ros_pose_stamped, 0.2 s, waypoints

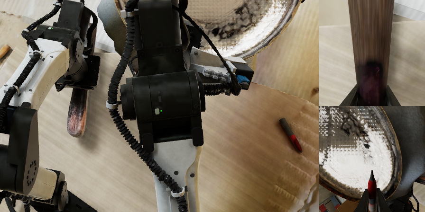R 323 69 376, 59 21 -78, -75 -21 -62, 12. L 247 259 41, 5 0 -100, 47 -88 3, 34. Camera 76 -63 1058, 21 14 -97, 56 -83 0
right_pose: {position: {x: 0.3227, y: 0.0687, z: 0.3762}, orientation: {x: -0.755, y: 0.566, z: -0.184, w: 0.274}}
right_gripper: {position: 0.0118}
left_pose: {position: {x: 0.2471, y: 0.2589, z: 0.0407}, orientation: {x: 0.970, y: 0.244, z: 0.026, w: 0.008}}
left_gripper: {position: 0.0343}

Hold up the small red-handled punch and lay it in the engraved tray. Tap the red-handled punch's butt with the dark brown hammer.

right_pose: {position: {x: 0.3394, y: 0.0758, z: 0.3643}, orientation: {x: -0.742, y: 0.582, z: -0.215, w: 0.254}}
right_gripper: {position: 0.0000}
left_pose: {position: {x: 0.2423, y: 0.2595, z: 0.0299}, orientation: {x: 0.970, y: 0.243, z: 0.016, w: -0.008}}
left_gripper: {position: 0.0000}
